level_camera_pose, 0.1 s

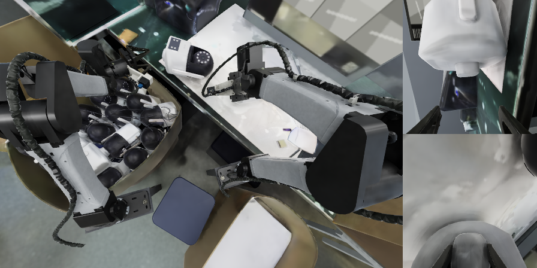R 190 485 337, 6 87 50, -22 -48 85, 38. L -159 485 442, 76 16 62, -12 99 -11, 68. Camera 558, 12 96 27, 99 -12 0
R547621334506587550478452585038 L460621361576516562488599489068

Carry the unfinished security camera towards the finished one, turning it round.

R548626328507591541478461589025
